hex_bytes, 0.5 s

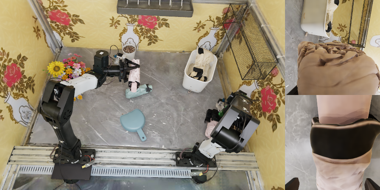R 408 875 360, -12 99 -1, 96 11 -27, 88. L -15 703 575, 97 17 16, 16 -99 4, 67. Camera 927, 2 85 52, 100 -3 0

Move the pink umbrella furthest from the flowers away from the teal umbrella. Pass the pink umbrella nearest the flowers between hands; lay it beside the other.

87C6A655FA738BE864055800801800804801804B6F
